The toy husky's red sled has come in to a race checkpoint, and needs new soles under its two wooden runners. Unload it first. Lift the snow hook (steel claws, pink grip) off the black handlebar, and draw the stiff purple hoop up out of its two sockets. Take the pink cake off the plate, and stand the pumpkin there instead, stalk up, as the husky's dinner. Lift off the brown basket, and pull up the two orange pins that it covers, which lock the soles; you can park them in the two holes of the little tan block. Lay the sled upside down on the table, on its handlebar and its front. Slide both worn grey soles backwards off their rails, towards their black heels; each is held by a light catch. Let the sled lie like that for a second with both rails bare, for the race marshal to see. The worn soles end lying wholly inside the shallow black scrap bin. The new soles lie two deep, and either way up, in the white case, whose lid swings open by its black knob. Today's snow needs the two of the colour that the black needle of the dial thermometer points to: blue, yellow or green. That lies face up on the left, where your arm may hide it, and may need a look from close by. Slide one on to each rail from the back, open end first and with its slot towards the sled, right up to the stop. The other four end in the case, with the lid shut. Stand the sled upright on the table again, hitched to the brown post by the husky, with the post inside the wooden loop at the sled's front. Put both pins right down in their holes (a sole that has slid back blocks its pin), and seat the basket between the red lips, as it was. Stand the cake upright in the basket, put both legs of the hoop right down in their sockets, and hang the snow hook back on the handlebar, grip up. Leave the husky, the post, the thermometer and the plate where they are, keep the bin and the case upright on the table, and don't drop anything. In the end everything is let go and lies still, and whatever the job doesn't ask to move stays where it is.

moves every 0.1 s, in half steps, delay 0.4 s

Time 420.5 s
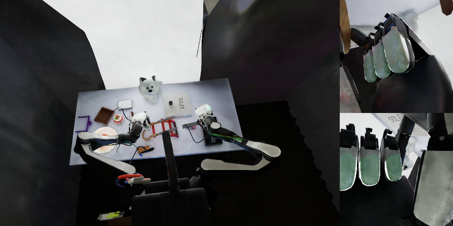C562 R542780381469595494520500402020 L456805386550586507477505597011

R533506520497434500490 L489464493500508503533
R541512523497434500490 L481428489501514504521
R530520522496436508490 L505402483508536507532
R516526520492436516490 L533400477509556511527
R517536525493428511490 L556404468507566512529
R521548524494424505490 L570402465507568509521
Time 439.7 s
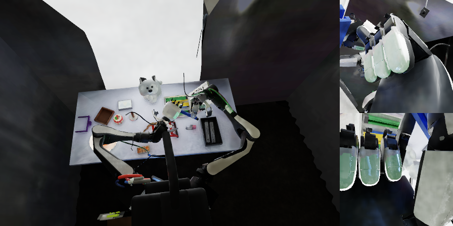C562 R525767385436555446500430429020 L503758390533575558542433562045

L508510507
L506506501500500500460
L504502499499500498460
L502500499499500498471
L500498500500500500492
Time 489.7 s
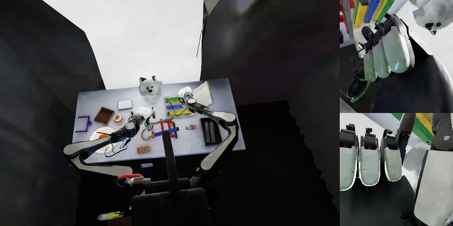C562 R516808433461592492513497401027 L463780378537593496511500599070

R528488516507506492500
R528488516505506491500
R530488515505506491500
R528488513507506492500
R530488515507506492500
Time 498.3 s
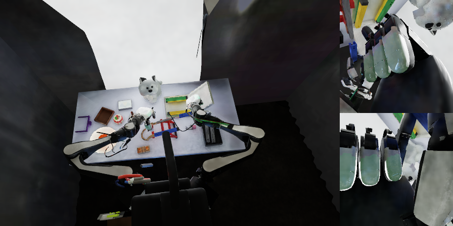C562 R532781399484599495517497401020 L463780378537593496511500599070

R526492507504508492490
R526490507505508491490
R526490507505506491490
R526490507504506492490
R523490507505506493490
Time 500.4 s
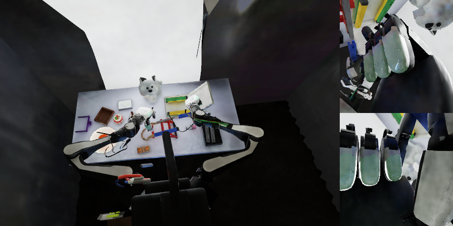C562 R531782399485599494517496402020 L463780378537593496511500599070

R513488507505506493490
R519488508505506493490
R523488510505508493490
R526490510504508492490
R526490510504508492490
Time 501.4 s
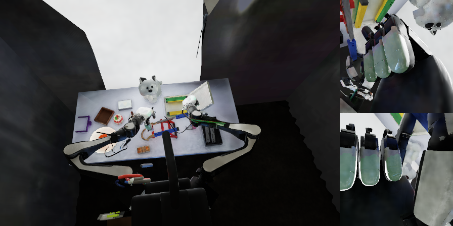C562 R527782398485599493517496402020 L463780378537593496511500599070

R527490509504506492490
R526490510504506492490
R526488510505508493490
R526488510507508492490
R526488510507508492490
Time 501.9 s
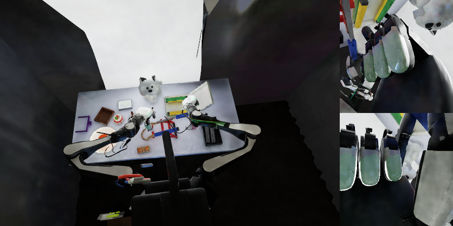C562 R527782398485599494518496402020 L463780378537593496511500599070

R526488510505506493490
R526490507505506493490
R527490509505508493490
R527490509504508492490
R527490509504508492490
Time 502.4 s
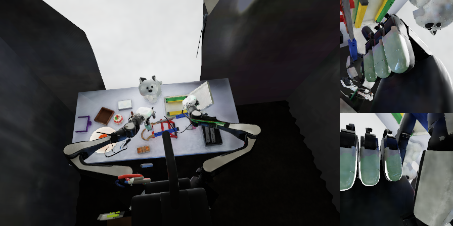C562 R527782399485599494517497402020 L463780378537593496511500599070

R525490509505506493490
R525488509505506493490
R527488509505506491490
R519492508505508491490
R509494508505508493490
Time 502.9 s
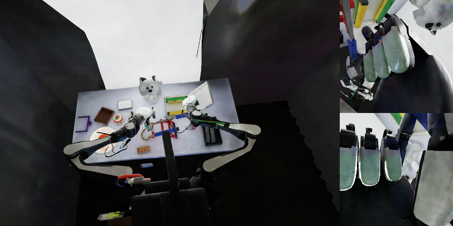C562 R527782398485599494517496402020 L463780378537593496511500599070

R509494508505506493490
R509492508505504493490
R511492507505506493490
R511492507505506493490
R511494507505506491490
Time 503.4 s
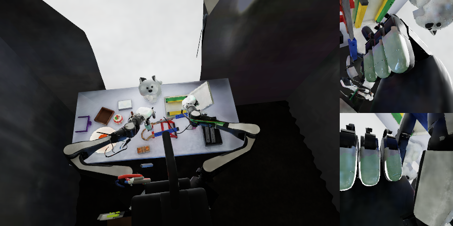C562 R526782398485599494516497401020 L463780378537593496511500599070

R508494507505506491490
R505496506505506493490
R511494507503506495490
R520492509504506492490
R524490511505508493490
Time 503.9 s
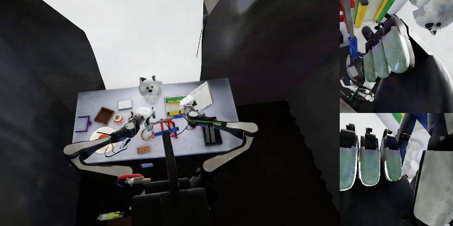C562 R523782398485599495517497401020 L463780378537593496511500599070

R524490511505508493490
R526488510507506492490
R526488510507506492490
R524488511505506493490
R524490511505508493490
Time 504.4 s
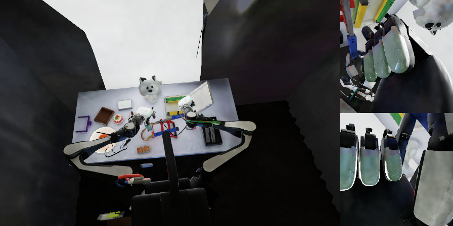C562 R520783398485599494517497402020 L463780378537593496511500599070

R526490510505508493490
R526488510504508492490
R525488509505506493490
R525490509505506493490
R526490510507508492490
R527488512507508492490
R526488510507506492490
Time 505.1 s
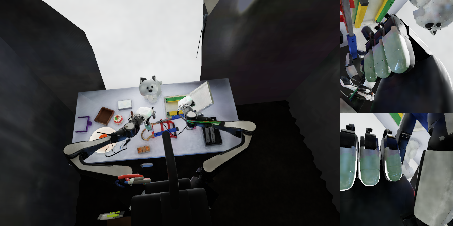C562 R520783397485599494517497402020 L463780378537593496511500599070

R526488510505506493490
R527488512505508493490
R527488512505508493490 L482524509498488494486
R526490510505508491490 L466548519496478488486
R526490510504506492490 L455556518495478494491
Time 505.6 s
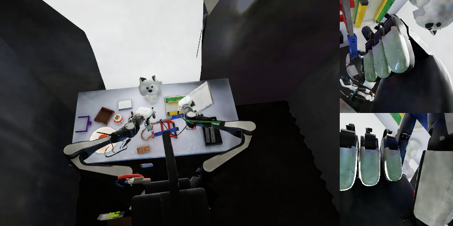C562 R520783398485599494517497402020 L463780378537593496511500599070

R526490510505506493490 L449558520495478497481
R526488510505508493490 L453558522497476492484
R526488510505508493490 L456554519496478495489
R526488510505506493490 L468558515496482498500
R526490510507506492490 L481560515496484495500
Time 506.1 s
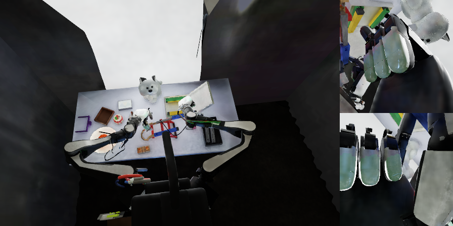C562 R520784397485599494517497402020 L458787380545589499499502600058

R526490510507508492490 L499562508498492497500
R526488510505508493490 L517556505
R526488510505506493490 L520534499498502501460
R526488510505506493490 L514516499500502500460
R527490512504508492490 L507504499500500500472
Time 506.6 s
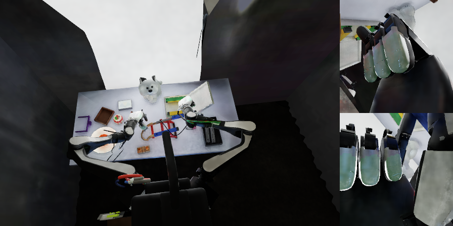C562 R520783398485599494517497402020 L451798384550586505483505598045

R527490512507508492490 L498502501500500500495
R526490510507508492490 L498500501500500500495
R525488509505506493490 L497500502500500500495
R515490506504502492490
R505490503504496492490
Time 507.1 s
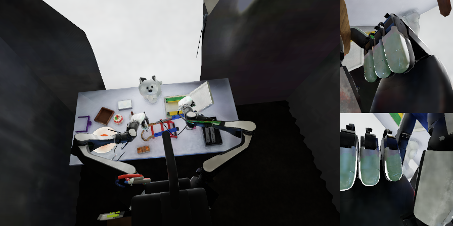C562 R521784397485599494517496402020 L453805385550586504483505598011

R497494502504498492490
R490496500502500493490
R492496499503500495490
R496496501503502495490
R500496503503504495490
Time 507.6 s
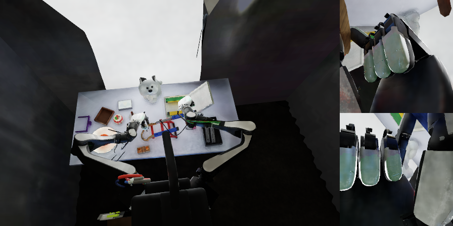C562 R520783398486599494519497402020 L453805385550586504483505598011

R497496502503504495490
R495496504503502495490
R492496503505502496490
R494496502
R498496501
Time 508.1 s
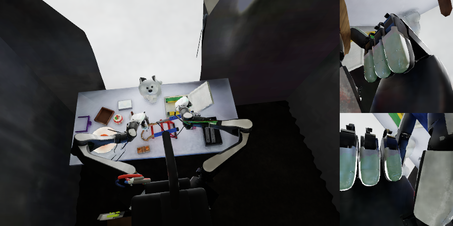C562 R516784397487599494520497402020 L453805385550586504483505598011

R501494502 L503502498
R503494500 L505502496
R503494500 L503500498
R503494500 L503500498
R503494500 L505500496
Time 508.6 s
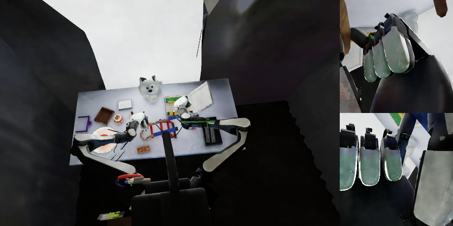C562 R514784397488599495519498402020 L452805385550587505482505598011

R503494500 L503500498
R503496500 L503500498
R503496500 L503500498
R502498503 L504500499
R502498503 L504500499
R502498503 L503500498
R502496503
R476506499500498500490 L503500498
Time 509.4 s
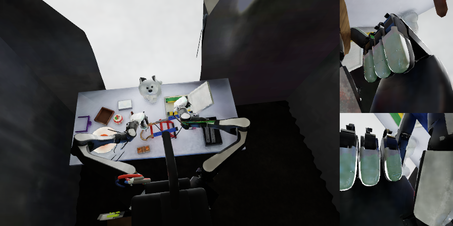C562 R514784397488599496519498402020 L452805385550587505482505598011

R452516494500498503490 L504500499
R431522491499496506490 L504500499
R415526483495494509490 L508500497
R407528479493494508490 L515500493
R422522485 L515500493
R447516491 L515500493
R462512494 L513500494
R474508500 L508500497
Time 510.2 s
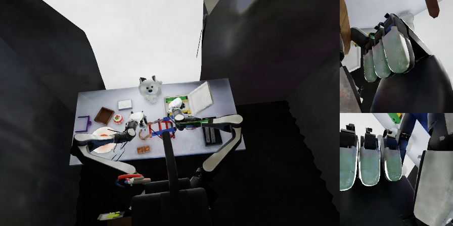C562 R504787396486599496519498402020 L450805387548588507480503598011

R477506503
R482506504
R488504504
R495502507
R496502508
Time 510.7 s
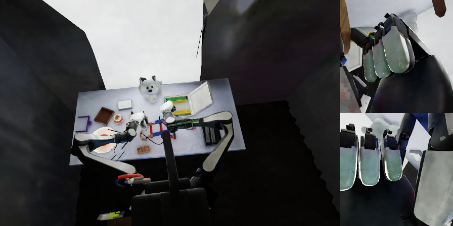C562 R491791393484599493522496403020 L452805386549587505482504598011

R495502507
R495502507
R498500507
R501500507
R502500506
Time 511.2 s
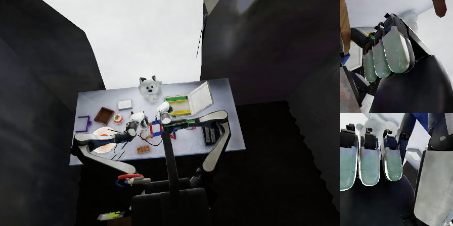C562 R486792392484599493522496403020 L452805386549587505482505598011

R502500506
R502500506
R503500508
R503500508
R502500506
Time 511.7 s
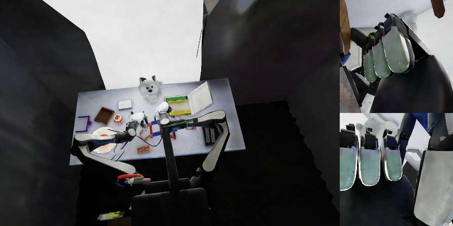C562 R485792392486599493522497402020 L452805386549587505481505598011

R502500506
R505500506
R505500506
R503500508
R503500508
R503500508
R504500486498510514490 L502500493500510500495
R505500468494518525490 L503500485500520500495
R512500457492522529490 L505502478497526500495
R514500453492520529490 L506502475497528500495
R511500456494518528490 L507502477497526500495
R509500460496514524490 L505502478497522500495
R507500467498512520490 L504502482497516500495
R505500481499506511490 L501502489497508500495
R503500485497504510490 L502500493497506500495
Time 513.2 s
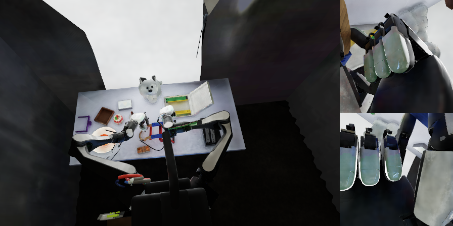C562 R486792384465593494507496400020 L452805383549587498499503600011

R502500486499506511490 L501500494500508500495
R502500483499508511490 L501500494500508500495
R502500483499506511490 L501500494500508500495
R502500483499506511490 L501500494499506498495
R502502483499504511490 L501500494499506498495
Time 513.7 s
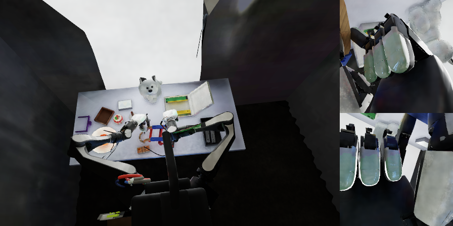C562 R487792378453588495500494400020 L453805380548587491510505599011

R501502489499502506490 L499500496
R499500493
R499500496
hold
hold
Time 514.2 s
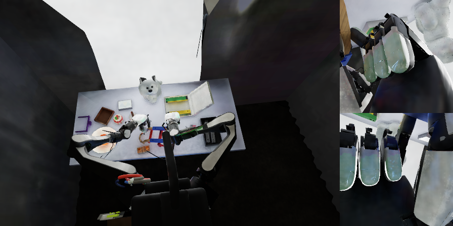C562 R488792375446584498495494400020 L454805378548587488517505598011

hold
R499502498498500501529 L498498501500500500538
R499500498498500501529 L498498501500500500538
R499500498498500501522 L498500501501500502529
R509498508503504498513 L495500504502500503517
R513498513505506496508 L495500504501500502510
R512498516506506498506 L495500504501500502507
